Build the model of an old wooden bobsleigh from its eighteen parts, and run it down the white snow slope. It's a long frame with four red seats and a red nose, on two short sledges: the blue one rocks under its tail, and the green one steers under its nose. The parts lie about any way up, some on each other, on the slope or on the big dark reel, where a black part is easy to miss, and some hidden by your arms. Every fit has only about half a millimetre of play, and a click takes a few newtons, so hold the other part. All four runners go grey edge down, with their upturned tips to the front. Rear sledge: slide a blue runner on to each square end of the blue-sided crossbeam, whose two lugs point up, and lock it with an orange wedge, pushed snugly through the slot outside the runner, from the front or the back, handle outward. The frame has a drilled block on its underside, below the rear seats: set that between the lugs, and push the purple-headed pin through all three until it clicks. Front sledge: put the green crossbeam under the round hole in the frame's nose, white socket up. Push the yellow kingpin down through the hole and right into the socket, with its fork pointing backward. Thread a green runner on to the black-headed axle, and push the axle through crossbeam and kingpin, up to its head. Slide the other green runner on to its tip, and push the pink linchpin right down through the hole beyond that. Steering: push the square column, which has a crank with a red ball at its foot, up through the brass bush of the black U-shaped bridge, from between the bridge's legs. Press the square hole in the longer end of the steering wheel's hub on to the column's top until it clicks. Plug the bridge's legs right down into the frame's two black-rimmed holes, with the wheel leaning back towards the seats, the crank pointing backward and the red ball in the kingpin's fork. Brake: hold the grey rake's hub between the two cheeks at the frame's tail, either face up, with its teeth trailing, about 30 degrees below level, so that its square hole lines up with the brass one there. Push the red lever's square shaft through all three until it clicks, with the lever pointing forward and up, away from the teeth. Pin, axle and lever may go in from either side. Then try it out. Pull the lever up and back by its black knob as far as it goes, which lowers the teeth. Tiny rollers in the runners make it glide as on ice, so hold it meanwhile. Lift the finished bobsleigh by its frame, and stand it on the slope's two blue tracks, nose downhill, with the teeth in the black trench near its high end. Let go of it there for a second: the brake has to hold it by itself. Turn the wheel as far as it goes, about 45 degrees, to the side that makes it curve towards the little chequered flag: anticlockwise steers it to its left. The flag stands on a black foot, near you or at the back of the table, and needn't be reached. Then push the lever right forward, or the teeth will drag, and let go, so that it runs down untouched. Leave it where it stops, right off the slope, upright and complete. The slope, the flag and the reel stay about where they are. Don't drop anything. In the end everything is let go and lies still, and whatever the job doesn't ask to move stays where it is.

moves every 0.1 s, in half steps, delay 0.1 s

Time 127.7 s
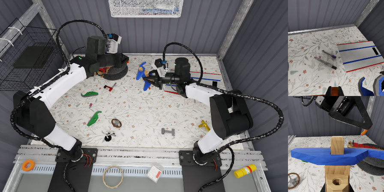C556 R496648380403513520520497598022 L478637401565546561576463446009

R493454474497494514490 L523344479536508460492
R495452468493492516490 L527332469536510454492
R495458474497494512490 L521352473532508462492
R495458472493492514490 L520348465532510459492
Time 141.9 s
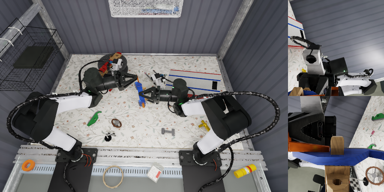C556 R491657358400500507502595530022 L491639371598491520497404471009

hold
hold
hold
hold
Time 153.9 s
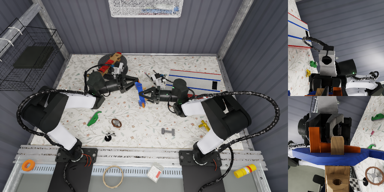C556 R491657359400500507502595530022 L491647374597492522498404474017

L502492496
L502494496
L502494498
L500494498
L500494498
L502494498
L502494496
L502494498
L500496498
L500496500
L502496500
L502496500
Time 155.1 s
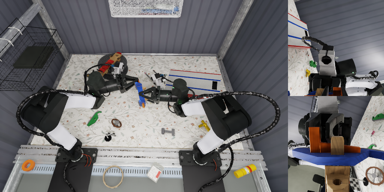C556 R491657358400500507502595531022 L491647374597491521497404473017

R500504502
R500504504
R500504504
R500504504 L484500499
R500504504 L468500497
R500504504 L444502493
R500504508 L421504490502500500500
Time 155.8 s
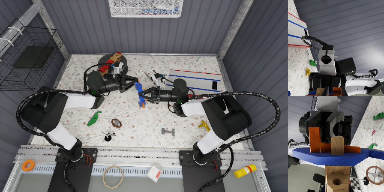C556 R491656358400500506502595531022 L491647373598491520497404473017

R500514540500516492490 L430492509508490502500
R499528570499528484490 L453468528518484503500
R499538574495530482490 L475460527522484503500
R504556586493534472490 L476454547526476507500
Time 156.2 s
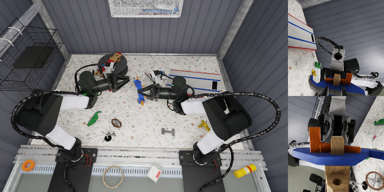C556 R490653361400499508503593538022 L480648377596494526502404472017

R506578594488538464490 L471448565528468509500
R508578580485532469490 L472454555526470507500
R512590580484532463490 L467452560527468511500
R518600579486534457490 L463452564527464515500
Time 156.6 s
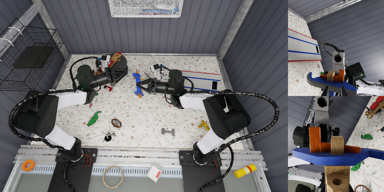C556 R488654372402508521516590541022 L477644385593496536510407464017

R526602583490536448490 L455442572531458519500
R534604581491534442490 L451438572533456521500
R541610570489530438490 L447446564529458525500
R547614560489528436490 L445452561527458527500
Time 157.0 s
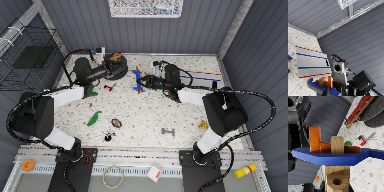C556 R489660383409524534537583541022 L472638395586499551525413457017

R548616544487520435490 L442458553523460529500
R547616530489514432490 L442462545521462531500
R547610518489508432490 L442468537518464533500
R546606506489502432490 L441472529516466533500
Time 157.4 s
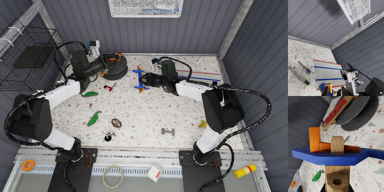C556 R492667390420544541560569540022 L465635403575507566545422457017

R546602496489496434490 L443480521514470535500
R541598486489490434490 L445486515510472536500
R537594474489484436490 L446494508508474538500
R533590468489480438490 L448498502504476538500
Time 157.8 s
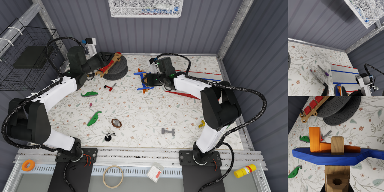C556 R496672392432560542573552544022 L459636407565517574561431461017

R530584463489476440490 L448506494502480538500
R528580459489472442490 L450510490500482538500
R526578453490468446490 L453516482498486536500
R524576449490466448490 L457520478496490536500
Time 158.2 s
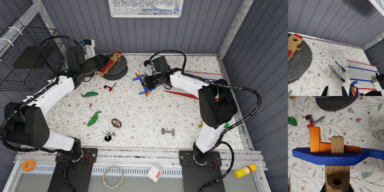C556 R496677389443574536576530558022 L452642406553534578578445471017

R520574447488464451490 L461524470492492536500
R518570445488462453490 L464528466492494536500
R513566443488460455490 L464532460490496535500
R513564439488458456490 L466536455488498535500
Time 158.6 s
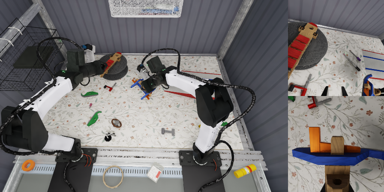C556 R495680385450581529568517571022 L447649401545548576587456476017

R511564437488456458490 L464546450484500535500
R511564435488456460490 L463554446480500535500
R511564435488456460490 L463560440478502535500
R513562435488456460490 L465564434476504535500
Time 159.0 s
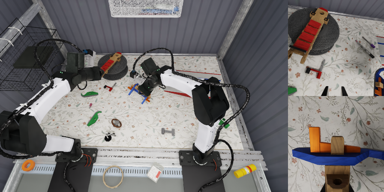C556 R491682379455587520548505587022 L442656394535563569593471480017

R515562435486454463490 L465566426476508535500
R517562435486454463490 L464566422474508535500
R521562435486454463490 L464562420474510535500
R523562435486456463490 L466558423473510533500
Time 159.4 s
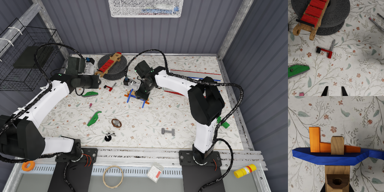C556 R488684373459590514528498596022 L438664385527575560596482479017

R528558447484470467490 L473544441481508525500
R532558451485474469490 L474538447483508523500
R534558454485478471490 L476532451485506521500
R534558454485480471490 L480528455487506519500
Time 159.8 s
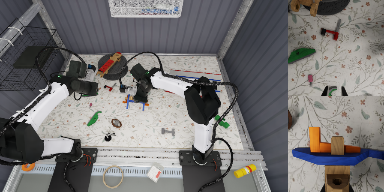C556 R486687368464593508506494600022 L434671375519585549597493475017

R532564459483484473490 L482524461489504515500
R534568462483490473490 L487520469490502510500
R537570466483494475490 L487518475492502508500
R539568466483496475490 L489516478494502508500
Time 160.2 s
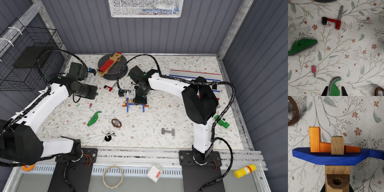C556 R485689366466594505496493600022 L432673371515589543596497472017

R539564466483498477490 L491514482496500506500
R541568466481500477490 L491510486
R543574466481502477490 L493510488
R543578466481504475490 L496508490
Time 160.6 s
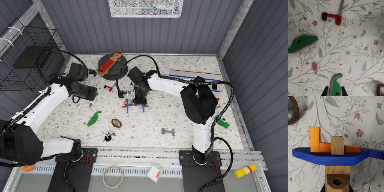C556 R485690366466594505494492599022 L431674369514590541596498471017

R543572466481504477490 L496508490
R543564468481504477490 L496508492
R543558468481504477490 L498506494
R543558468481504477490
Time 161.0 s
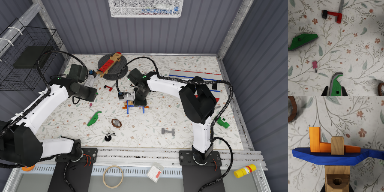C556 R485693365467594505493492599022 L431675368513590541596499471017

R543556468481504477490
R543556468481504477490
R541550468481504479490
R535534472485504483490
